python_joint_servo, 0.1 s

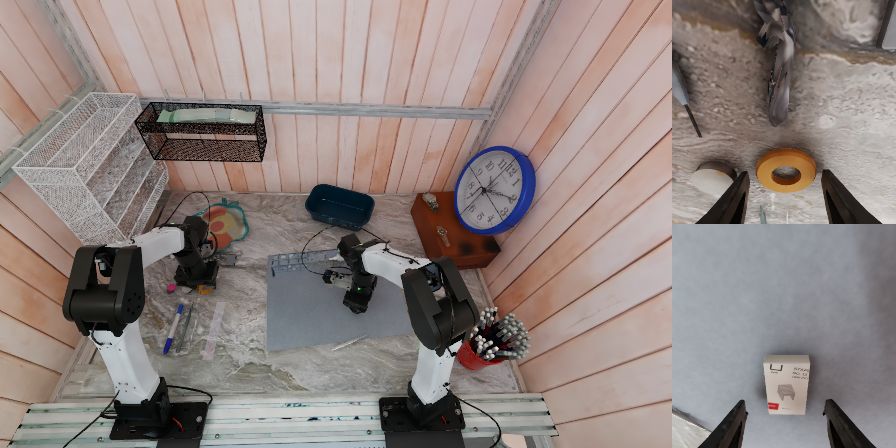R joints 25 106 66 -52 0 -40, 284 -175 26, -3 -2 -100, 91 -42 -2, 58. L joints -2 113 74 -52 0 -1, 345 292 17, -3 1 -100, -1 -100 -1, 54. Camera -105 -59 853, 64 -5 -77, -3 -100 4
right.servo_j([0.433, 1.853, 1.155, -0.903, 0.009, -0.705])
right.gripper.move(0.058)
left.servo_j([-0.033, 1.971, 1.292, -0.915, 0.003, -0.021])
left.gripper.move(0.054)

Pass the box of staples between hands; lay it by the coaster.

right.servo_j([0.431, 1.865, 1.129, -0.852, 0.007, -0.706])
left.servo_j([-0.035, 1.928, 1.344, -0.995, 0.001, -0.022])
